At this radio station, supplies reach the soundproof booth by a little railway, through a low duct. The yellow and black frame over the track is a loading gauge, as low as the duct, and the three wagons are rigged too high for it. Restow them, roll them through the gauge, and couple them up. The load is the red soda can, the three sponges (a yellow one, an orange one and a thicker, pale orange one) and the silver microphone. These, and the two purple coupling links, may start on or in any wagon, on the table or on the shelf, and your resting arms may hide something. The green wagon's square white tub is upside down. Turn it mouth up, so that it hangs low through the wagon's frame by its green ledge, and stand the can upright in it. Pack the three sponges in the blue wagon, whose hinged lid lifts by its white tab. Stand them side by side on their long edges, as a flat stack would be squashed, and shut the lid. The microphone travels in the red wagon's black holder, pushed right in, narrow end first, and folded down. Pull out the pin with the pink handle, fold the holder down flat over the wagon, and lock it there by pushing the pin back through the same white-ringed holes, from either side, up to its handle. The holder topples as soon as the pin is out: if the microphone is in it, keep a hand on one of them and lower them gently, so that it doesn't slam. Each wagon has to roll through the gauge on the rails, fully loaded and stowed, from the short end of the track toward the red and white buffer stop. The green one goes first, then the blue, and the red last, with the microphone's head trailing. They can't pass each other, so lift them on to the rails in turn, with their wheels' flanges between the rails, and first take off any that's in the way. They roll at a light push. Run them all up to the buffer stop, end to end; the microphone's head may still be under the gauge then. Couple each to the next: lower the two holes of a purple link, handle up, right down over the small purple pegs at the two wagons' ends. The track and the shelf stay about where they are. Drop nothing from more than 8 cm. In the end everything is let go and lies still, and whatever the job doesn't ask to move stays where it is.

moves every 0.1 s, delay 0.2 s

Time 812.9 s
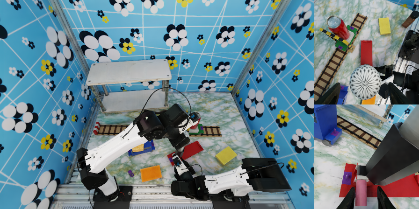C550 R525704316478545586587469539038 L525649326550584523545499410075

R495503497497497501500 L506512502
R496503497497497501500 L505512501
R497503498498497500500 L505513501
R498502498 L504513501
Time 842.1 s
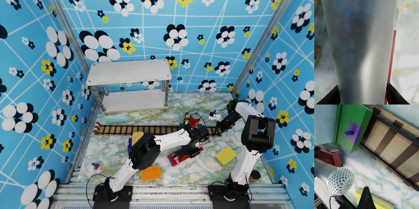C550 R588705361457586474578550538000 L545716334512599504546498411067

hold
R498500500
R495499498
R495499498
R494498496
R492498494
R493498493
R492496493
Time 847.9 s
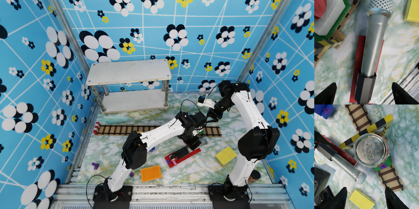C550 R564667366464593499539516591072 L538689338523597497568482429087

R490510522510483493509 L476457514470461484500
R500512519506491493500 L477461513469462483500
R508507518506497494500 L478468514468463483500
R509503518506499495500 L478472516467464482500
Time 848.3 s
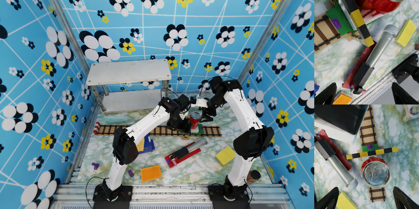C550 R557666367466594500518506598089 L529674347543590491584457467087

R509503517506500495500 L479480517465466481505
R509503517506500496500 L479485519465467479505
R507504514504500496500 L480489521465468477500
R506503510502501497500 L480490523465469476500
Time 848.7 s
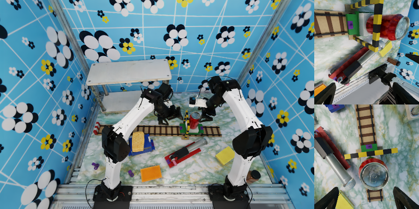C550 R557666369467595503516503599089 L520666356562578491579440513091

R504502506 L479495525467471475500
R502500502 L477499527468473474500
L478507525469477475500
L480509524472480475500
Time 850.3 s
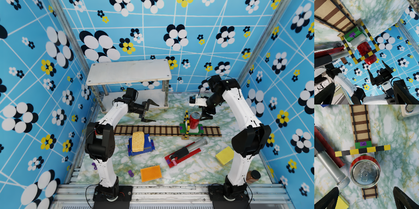C550 R559667371470595505517500599089 L499673375591541503520450584091

L500506499
L500505500
L500503502
L500503501
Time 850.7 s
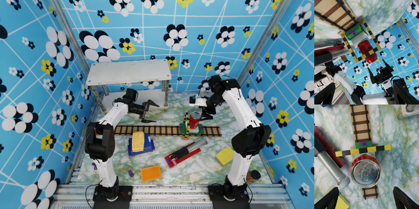C550 R559667371470595505517500599089 L499673374592540502520451585091

L500503501
hold
hold
hold
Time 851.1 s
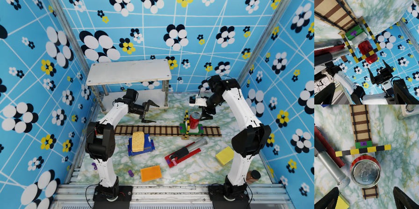C550 R559667371470595505517500599089 L499673374592540502520451585091

R495511507503500501500
R490521514506501502500
R487534510504500501500
R486534505503500501500
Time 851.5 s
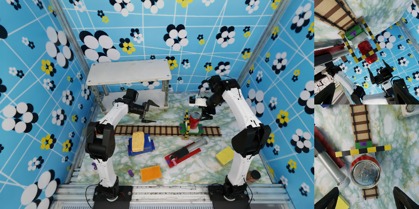C550 R558671372470595504518501598089 L499673374592540502520451585091

R485523501503499501500
R487515499504499500500
R491503500505499501500
R495497500505499501500
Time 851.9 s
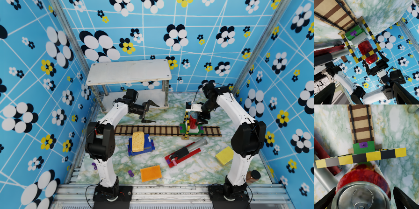C550 R556683372470595501518505598089 L499674374592540502520451585091

R497492500505499501500
R497492499504499500500
R497491498504499500500
R497491498504499500500
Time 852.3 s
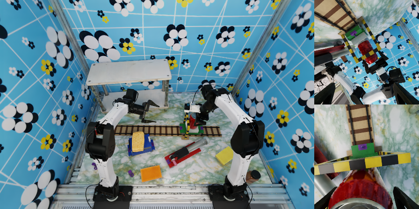C550 R555685373470595502518504598089 L499674374592540502520451585091

R498493497503499500500
R499496498
hold
R500502500
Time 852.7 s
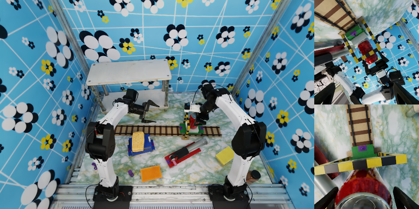C550 R554682372469595505517501598089 L499674374592540502520451585091

R500502500
R501502500
R501502500
R501502501
R501502500
R501502500
R501502501
R501502500
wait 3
R500501500500500500464
R500501500500500500464
R500501500500500500481
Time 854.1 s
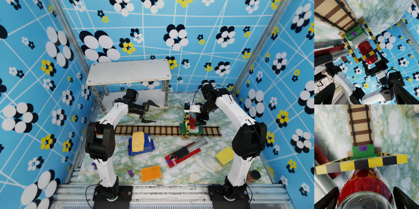C550 R554682372470595504517501599073 L499674374591541502520451585091

R500501500500500500489
R500501500500500500489
R500501500500500500489
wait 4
R507493496498500500490
R513485492497500499490
R525477502500508500490
R536469510502516500490
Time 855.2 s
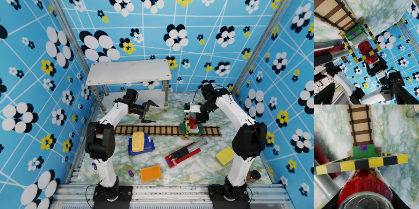C550 R554682372470595504517501599066 L499674374591541502520451585091

R544469517505528501490
R546471518507537502490
R548477512507543502490
R550478509508547502490
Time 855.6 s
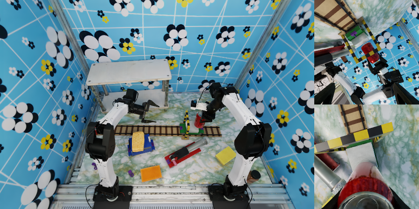C550 R568681374474596507539504592066 L499674374591541502520451585091

R551480511509549502490
R553482516511550502490
R554486518511551501490
R555488519512552500490
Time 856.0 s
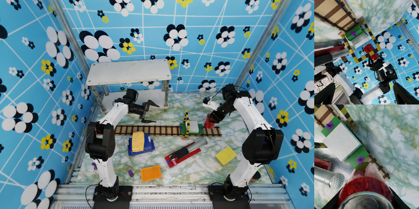C550 R584682374481597516577505564066 L499674374591541502520451585091

R555490519512552500490
R556491519513552499490
R557492519513550499490
R557494519513549498490
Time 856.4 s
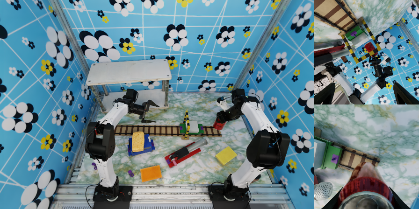C550 R601688376493598521598503518066 L499674374591541502520451585091

R554495520513545497490
R550498521512542497490
R543504519510535497490
R539510517507529498490
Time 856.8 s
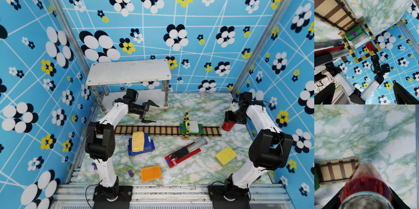C550 R616691377506597524596501473066 L499674374591541502520451585091

R530502520509519497490
R523491525512512496490
R515495523511506495490
R511505518509504496490
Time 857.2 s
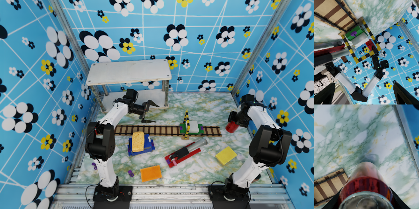C550 R624698378511597521588500453066 L499674374591541502520451585091

R509510513506503497490
R508509510505502497490
R509500514506502497490
R508499512505501497490
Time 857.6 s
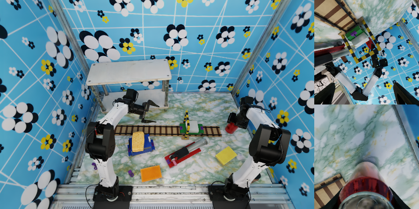C550 R624701378512597523587501451066 L499674374591541502520451585091

R500500500500500500490
R500500500
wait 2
R501500500500500500518
R501500500500500500518
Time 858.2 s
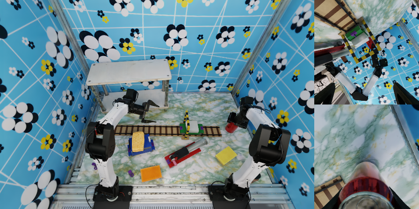C550 R625701379512596524587501451066 L499674374591541502520451585091

R501499501500500500513
R501497503
R501497504
R501497504
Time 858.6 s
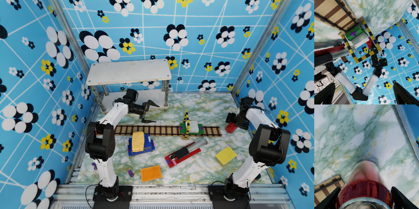C550 R624702378512597522587501451082 L499674374591541502520451585091

R500498498499500500500
R498500493496500501500
R496488487496501501500
R494474484496502501500
R492458486499506502500
R490443488503511502500
R478449489501518505500
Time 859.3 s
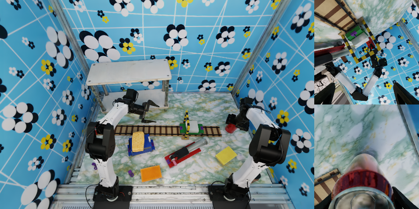C550 R623700374510598516586500450082 L499674374591541502520451585091

R466463487497525509500
R449477490493531513500
R439484492491535516500
R432490498490538518505
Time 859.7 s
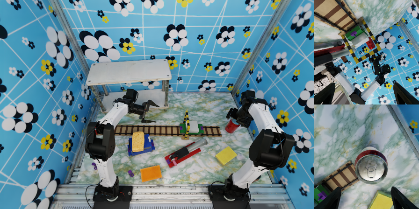C550 R615686374507598516575505435082 L499674374591541502520451585091

R429496500489540520505
R428503500489542521505
R427505501489542521500
R430508500489539520500
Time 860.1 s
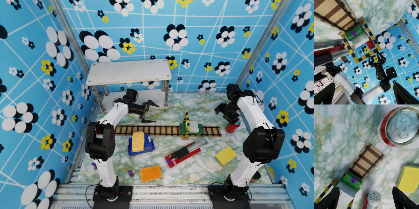C550 R594683377494599510549512414087 L499674374591541502520451585091

R432511501489535519500
R442512500490531517500
R450512503492528515500
R460513501493521511500
